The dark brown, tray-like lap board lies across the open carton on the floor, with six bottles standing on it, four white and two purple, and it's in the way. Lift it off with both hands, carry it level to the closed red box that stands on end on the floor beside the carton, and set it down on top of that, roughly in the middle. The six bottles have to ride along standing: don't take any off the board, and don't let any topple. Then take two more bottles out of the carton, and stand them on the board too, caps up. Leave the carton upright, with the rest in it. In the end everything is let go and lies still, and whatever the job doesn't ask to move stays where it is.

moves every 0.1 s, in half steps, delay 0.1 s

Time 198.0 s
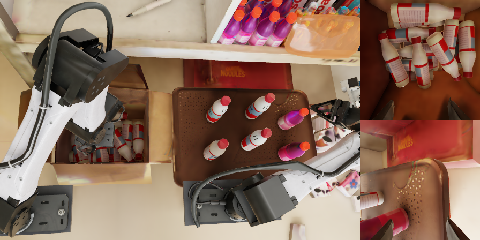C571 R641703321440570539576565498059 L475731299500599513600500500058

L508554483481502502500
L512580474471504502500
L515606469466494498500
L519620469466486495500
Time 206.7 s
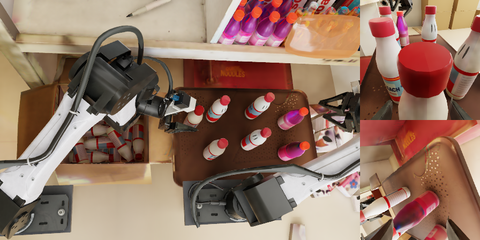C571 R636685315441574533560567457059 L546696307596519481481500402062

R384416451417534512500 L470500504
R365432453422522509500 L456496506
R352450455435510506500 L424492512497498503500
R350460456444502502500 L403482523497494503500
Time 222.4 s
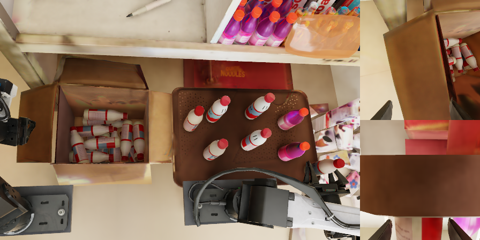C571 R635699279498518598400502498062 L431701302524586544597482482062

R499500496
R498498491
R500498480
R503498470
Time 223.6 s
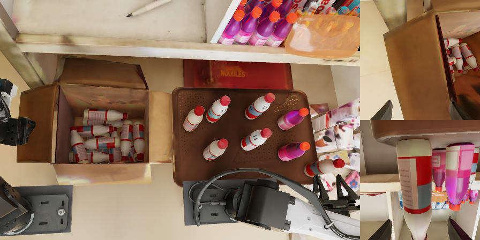C571 R635690268497517599400500498062 L431701302524586544597482482062

R502466490497498495500
R501476494497498495500
R503480495497500493500
R505478495497500493500
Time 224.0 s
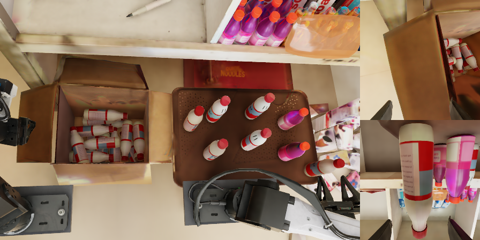C571 R635687267497517599400500497062 L431701302524586544597482482062

R505478495497500493500
R505478495497500495500
R505482495
R502490498
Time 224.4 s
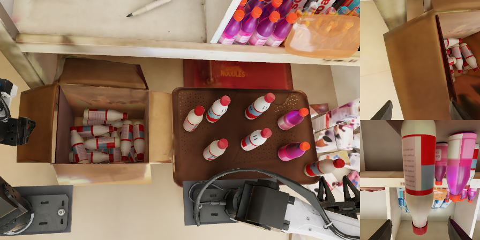C571 R636685266497518598400503497062 L431701302524586544597482482062

hold
hold
hold
hold
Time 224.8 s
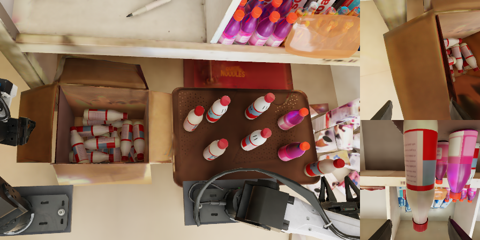C571 R636684266497518598400503497062 L431701302524586544597482482062

hold
hold
hold
hold
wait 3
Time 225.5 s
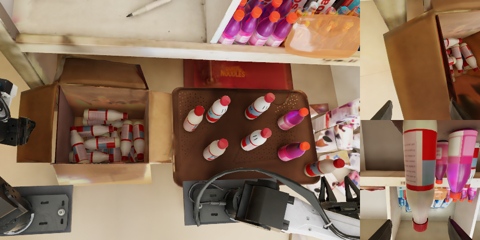C571 R636685266497518598400503497062 L431701302524586544597482482062

hold
hold
hold
hold
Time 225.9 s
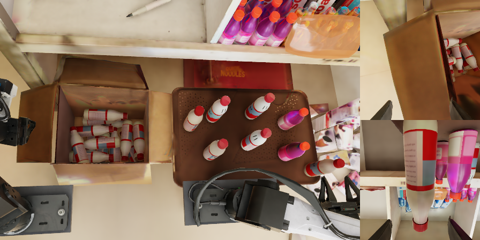C571 R636685266497518598400503497062 L431701302524586544597482482062

done
